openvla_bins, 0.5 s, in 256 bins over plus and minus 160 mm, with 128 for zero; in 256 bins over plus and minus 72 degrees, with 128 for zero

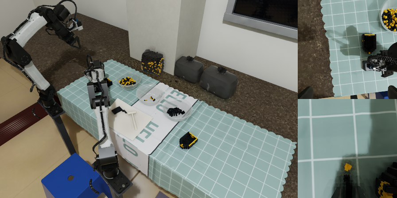R -362 -65 1382, -37 39 84, 67 -51 53, 18. L -443 -329 1238, 33 43 84, 71 47 -53, 94. Camera 921, 0 -73 -69

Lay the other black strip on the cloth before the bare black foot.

155 112 90 132 131 131 50 128 128 128 128 128 128 255
